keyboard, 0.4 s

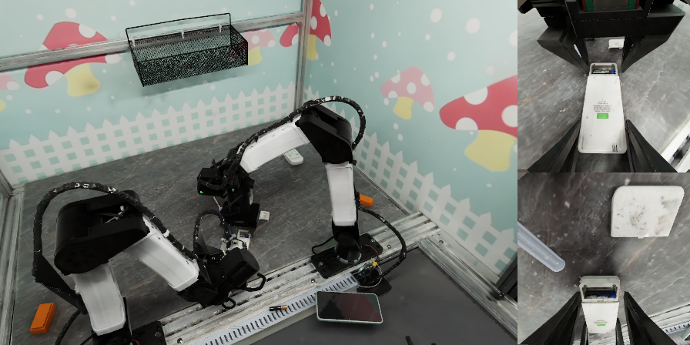R -53 731 637, 4 100 -1, 99 -4 -17, 56. L -72 743 541, 13 58 81, 99 1 -16, 54. Camera 759, -1 63 78, 100 1 0

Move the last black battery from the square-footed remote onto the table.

R> d1 f3 j1 x4 L> x40
